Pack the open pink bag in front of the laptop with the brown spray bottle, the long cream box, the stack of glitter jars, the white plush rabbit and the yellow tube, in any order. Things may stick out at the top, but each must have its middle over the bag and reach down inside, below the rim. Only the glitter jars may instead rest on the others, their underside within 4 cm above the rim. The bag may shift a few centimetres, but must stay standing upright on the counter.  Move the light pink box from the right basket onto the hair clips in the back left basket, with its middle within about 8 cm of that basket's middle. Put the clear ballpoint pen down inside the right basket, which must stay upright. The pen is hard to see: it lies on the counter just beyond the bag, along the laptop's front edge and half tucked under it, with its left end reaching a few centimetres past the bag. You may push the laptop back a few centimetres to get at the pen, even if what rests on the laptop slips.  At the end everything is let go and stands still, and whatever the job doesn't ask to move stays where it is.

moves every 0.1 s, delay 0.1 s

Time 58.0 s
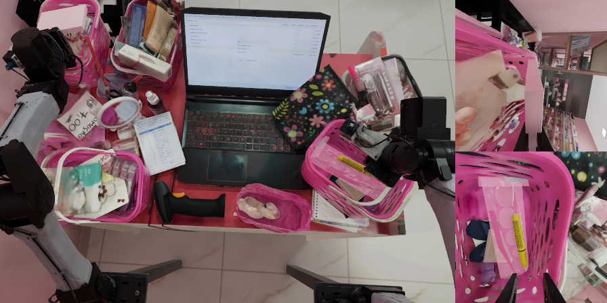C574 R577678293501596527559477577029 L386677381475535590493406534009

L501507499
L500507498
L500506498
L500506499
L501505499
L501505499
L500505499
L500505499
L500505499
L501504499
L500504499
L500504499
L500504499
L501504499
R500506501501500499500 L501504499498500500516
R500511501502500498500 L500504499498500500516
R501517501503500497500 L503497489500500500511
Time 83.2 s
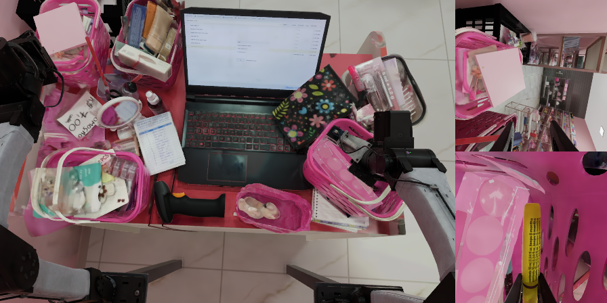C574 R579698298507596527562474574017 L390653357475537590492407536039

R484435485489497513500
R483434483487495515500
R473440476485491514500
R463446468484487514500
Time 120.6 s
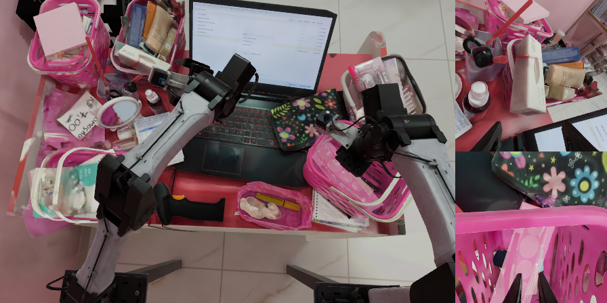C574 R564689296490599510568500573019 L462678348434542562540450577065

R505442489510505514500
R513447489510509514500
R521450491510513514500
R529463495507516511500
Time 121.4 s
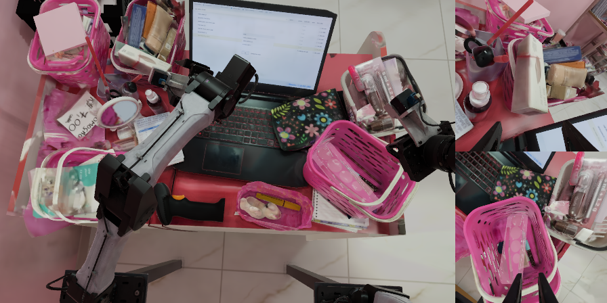C574 R580657294478590538585499552019 L462678348434543562541451577065

R514493503502508503500
R516491504502508503500
R515492504502508502500
R512494504502506502500
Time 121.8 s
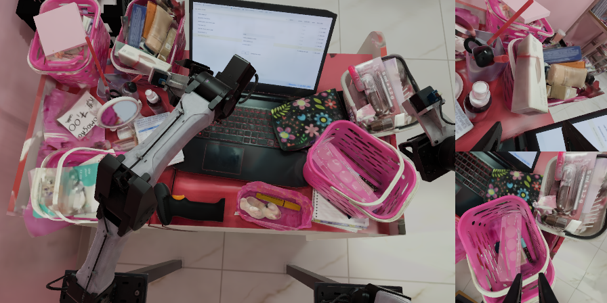C574 R585655293479589540589500545019 L462678348434543562541451577065

R510497504501505502500
R509497504501505502500
R509496505502505502500
R509496505502505502500
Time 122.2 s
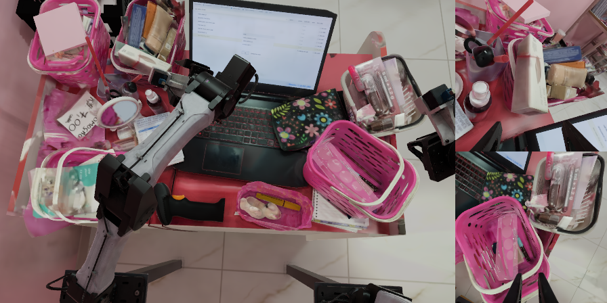C574 R588653293481589542591500541019 L462678348434543562541451577065

R508497505501504502500
R506498505501503501500
R503499505
R502502505
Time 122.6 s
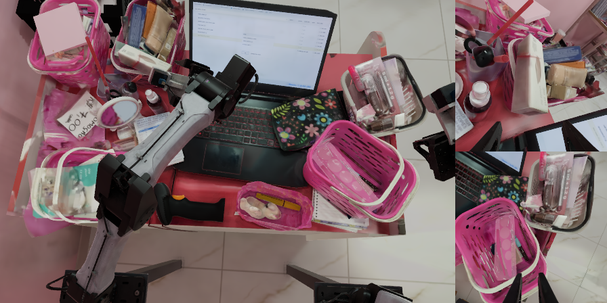C574 R589652293482588544593500538019 L462678348434543562541451577065

R502502505
R502502505
R502502505
R502502505
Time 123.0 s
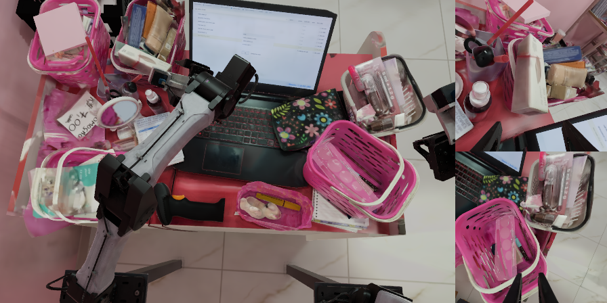C574 R589652293482588544593501537019 L462678348434543562541451577065

R502502504
R502501503
R501500503
R501499502
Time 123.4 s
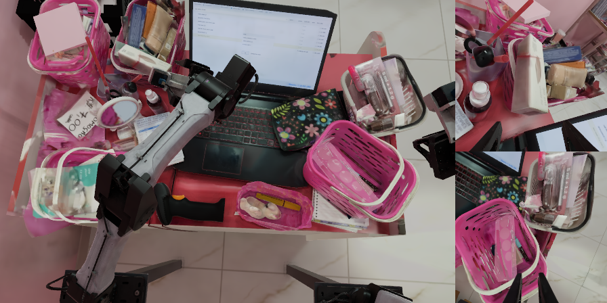C574 R590652294481588544593502536019 L462678348434543562541451577065

hold
hold
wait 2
L496502504
L491505508
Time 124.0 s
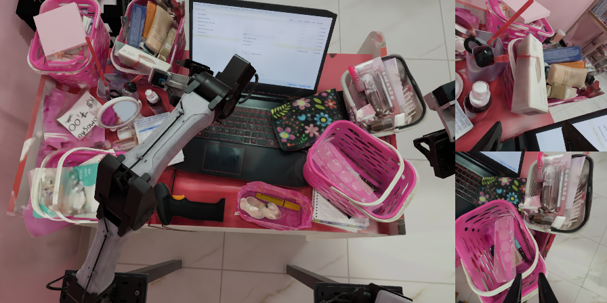C574 R590652294481588544593501536019 L462678348434543562541451577065

L487507511501500500500
L483505514
L482499515503499499500
L485492514504500498500
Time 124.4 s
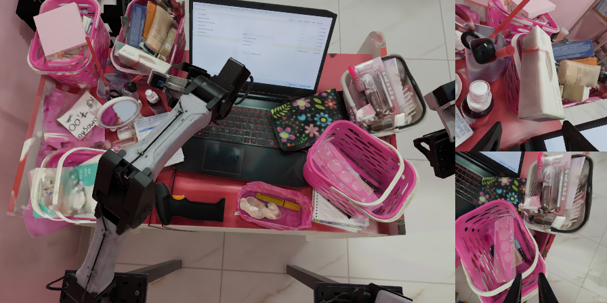C574 R590652294482588544593501536019 L459685349433543561541453578065

L489488512504500498500
L493485509504501498500
L494482508504501498500
L493484507504501498500
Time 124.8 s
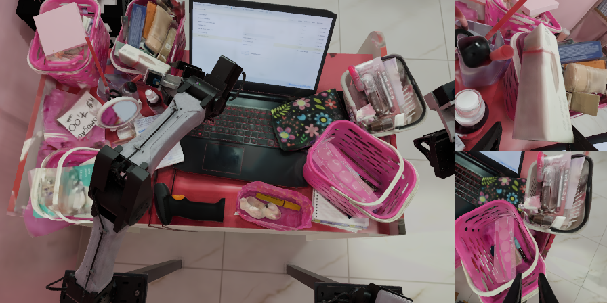C574 R590652294482588544593501536019 L456687352433542561541452578065

L491483508504500498500
L490482509504500498500
L491480508504500498500
L493481506504500498500
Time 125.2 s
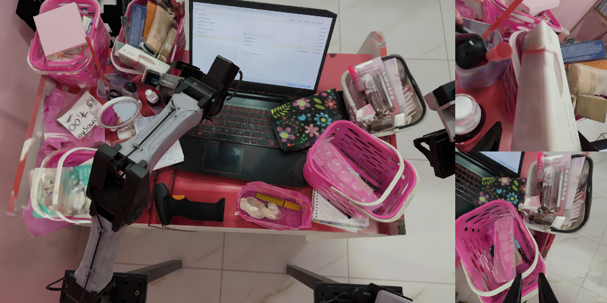C574 R590652294482588544593501536019 L455689354433542561541452578065

L494481504503500498500
L494481503503500499500
L494480503
L494480503
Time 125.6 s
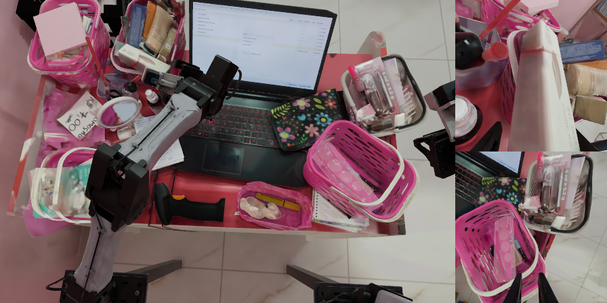C574 R590652294482588544593501536019 L455689354433542562541451577065

L494482503503499499500
L496486502
L499492501
L501497501
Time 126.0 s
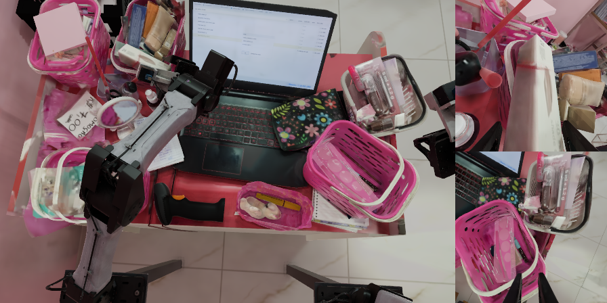C574 R590652294482588544593501536019 L453685355433541562540449576065

L502499500
L502499500
L502499500
L502499500
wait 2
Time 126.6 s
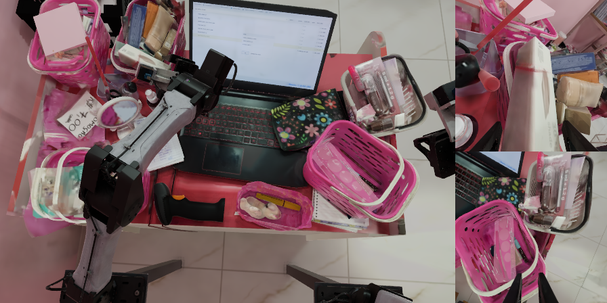C574 R590652294482588544593501536019 L453684355434541562540449576065

hold
L501502499
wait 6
L500502501
L500502501
L500502500
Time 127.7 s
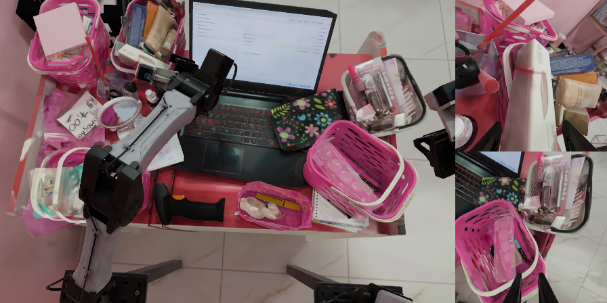C574 R590652294482588544593501536019 L453683355433541562540448576065

L500504500499500500495
L500504500499500500495
L500504500499500500490
L500504500499501500490
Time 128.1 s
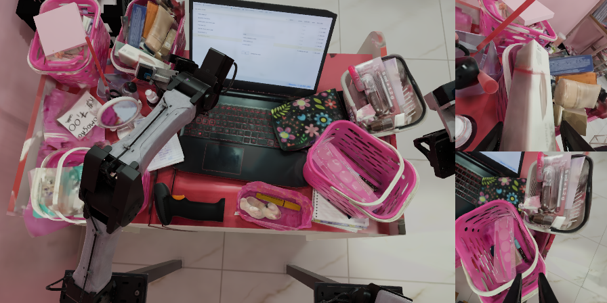C574 R590652294482588544593501536019 L453683355433541562539448576059

L500503500499501500490
L500503500499501500490
L501504499498501500490
L501504499498501500490
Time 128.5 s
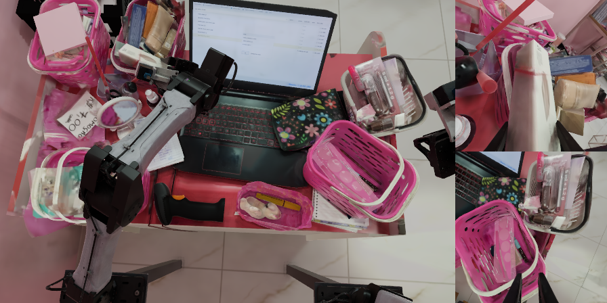C574 R590652294482588544593501536019 L453683355433540563539447576046

L500504499498501501490
L500504499498500501490
L500503499499500500495
L500503499499500500495
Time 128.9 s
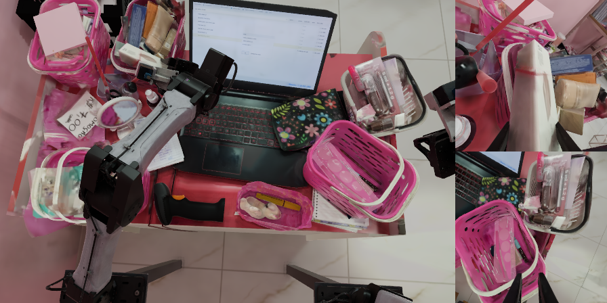C574 R590652294482588544593501536019 L453683355433540563540448576044

L500503499499500500495
L500503499499500500505
L500503499
L500502499
L500502499
L500502499
L500502499
L500502499
L499502499
L499502499
L500502499
L500502499
L500502499
L499502500
L500502499
L500502499
hold
L499502500
hold
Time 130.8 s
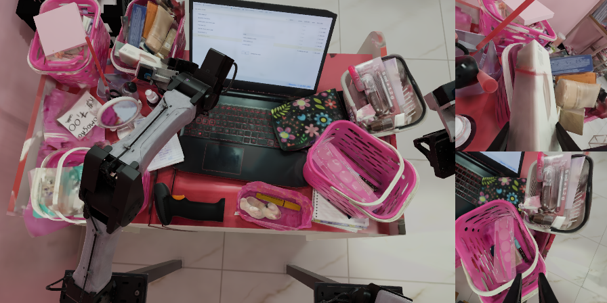C574 R590652294482588544593501536019 L453683355433540563539448576044

hold
L501502499
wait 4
L504491497
L508480495
L518465491
L529451491503500499500
L537443484503502495500
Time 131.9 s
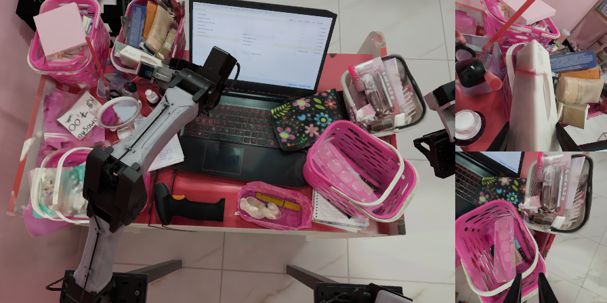C574 R590652294482588544593501536019 L454682353433544560540454579044

L537443475500504492500
L528457468494507490500
L519469466490509488500
L515479466486511487500
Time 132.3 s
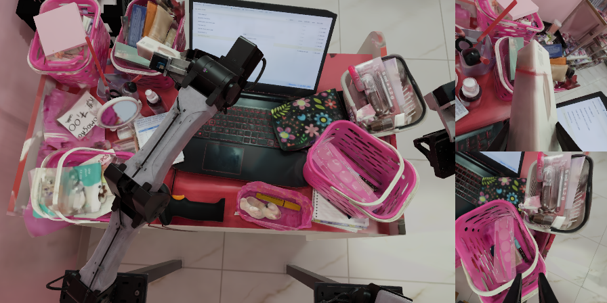C574 R590652294482588544593501536019 L469667347443552563541452577044

L517472468489512482500
L522455471495513477500
L524446472498514475500
L529446473499515474500
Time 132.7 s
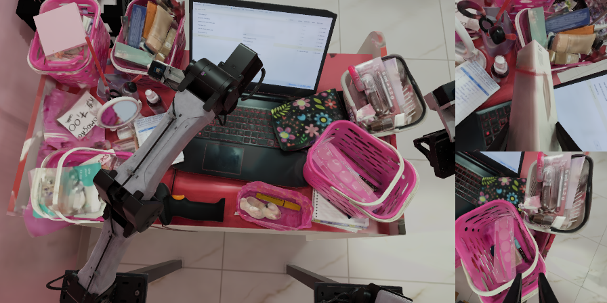C574 R590652294482588544593501536019 L472669336455572553544466583044

L530453474498516474500
L530459474497516475500
L530461474497517475500
L531458475498517474500
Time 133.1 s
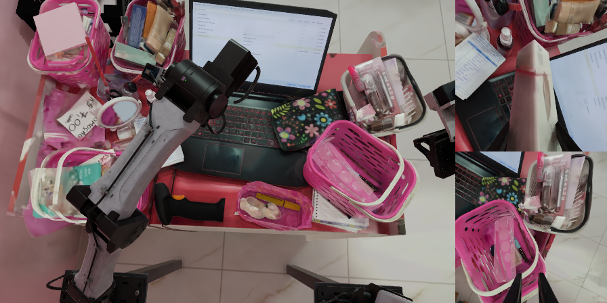C574 R590652294482588544593501536019 L479662325479585547547466582044

L532455475499517474500
L532453476500518473500
L531453475499518473500
L531454474499518473500
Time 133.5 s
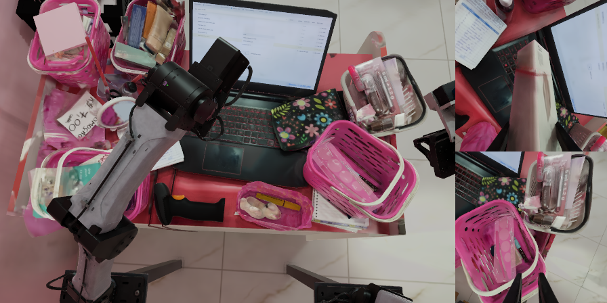C574 R590652294482588544593501536019 L486658316502593536551468579044

L530455474499518473500
L529457473498518473500
L527459471497518474500
L525461471496517474500
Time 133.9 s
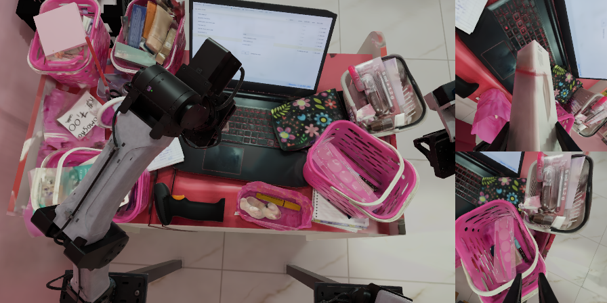C574 R590652294482588544593501536019 L494654305525595520557469576044

L523464470495516474500
L521466469495515475500
L520465469495515474500
L521464469495515474500
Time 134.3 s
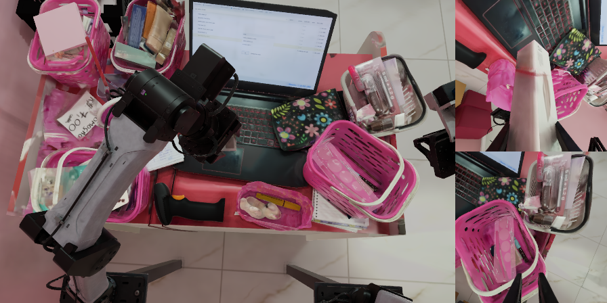C574 R590652294482588544593501536019 L498654293541591498562474574044

L522464469494515473500
L522465469494515473500
L522467468493515473500
L522467468494514473500
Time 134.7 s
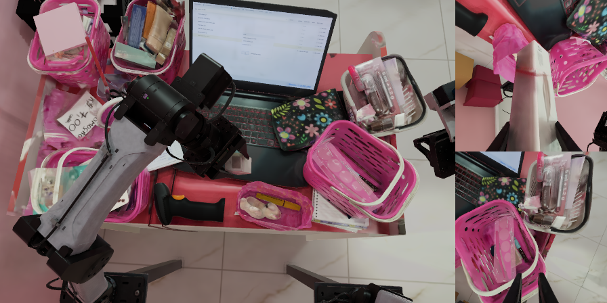C574 R590652294482588544593501536019 L503653282553582476567478571044

L521467470495513474500
L518467476498511476500
L515473484502508481500
L512479489504506485500
